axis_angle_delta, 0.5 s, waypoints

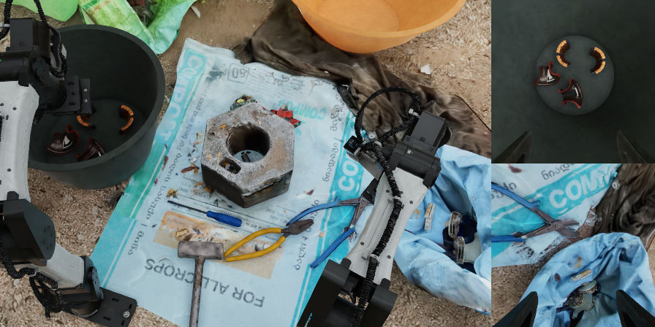R 369 -300 184, 38 -6 -92, 84 -39 37, 77. L 303 358 247, 37 16 -92, 40 -92 0, 81. Camera -134 -162 1051, 46 15 -87, 32 -95 0

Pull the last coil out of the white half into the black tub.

right position: -5.0 2.2 5.8; rotation: 0.39 -0.13 -0.91 40.8; gripper: 7.7
left position: 0.4 -0.1 1.1; rotation: 0.39 -0.88 -0.25 3.7; gripper: 8.1
